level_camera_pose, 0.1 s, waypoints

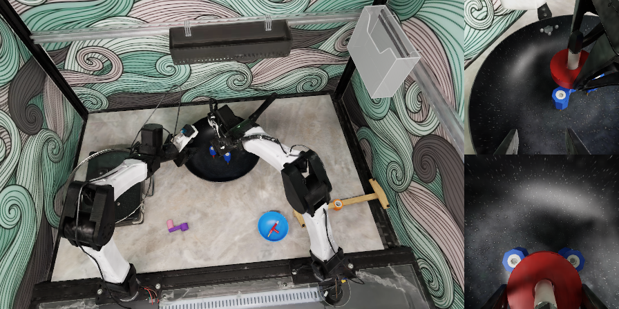R -56 856 561, -29 87 41, 82 0 57, 60. L -161 837 543, 63 53 56, 59 13 -80, 40. Camera 968, -2 86 52, 100 3 0
R486714390471587541582500557060 L460709386563553556559513420040

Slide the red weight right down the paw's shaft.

R486717391470586543582500557018
